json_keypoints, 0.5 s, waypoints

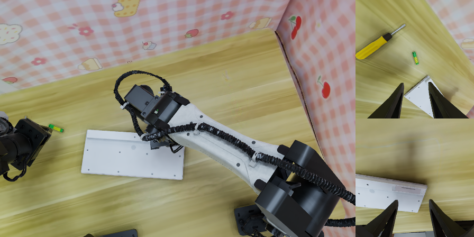R 249 -5 62, -1 -1 -100, -6 -100 1, 61. L 304 319 94, 32 -10 -94, 63 -72 29, 47. Camera 141 0 758, 22 -4 -98, -19 -98 0
{"right": {"points": [249.7, -4.4, 181.6, 251.1, 34.9, 61.3, 246.0, -45.6, 61.9]}, "left": {"points": [266.1, 330.9, 207.7, 325.0, 295.0, 103.9, 282.7, 343.3, 84.8]}}

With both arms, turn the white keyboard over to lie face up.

{"right": {"points": [246.8, -18.2, 183.7, 236.8, 26.4, 67.4, 263.9, -37.4, 61.5]}, "left": {"points": [295.7, 273.6, 191.7, 337.1, 236.6, 80.1, 276.8, 264.7, 68.8]}}
